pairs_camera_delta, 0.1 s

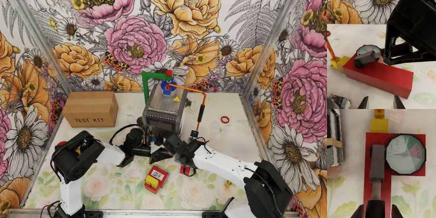R 117 221 835, 19 23 95, 93 26 -25, 32. L 26 206 852, 97 17 18, -2 77 -64, 30. Camera 883, -1 -64 -77

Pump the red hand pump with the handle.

R: position x=+0 y=-5 z=-4 rotation rx=+1.1 ry=-0.4 rz=+0.4 grip=+1 | L: position x=+0 y=+0 z=+0 rotation rx=+0.0 ry=+0.1 rz=+0.0 grip=+1
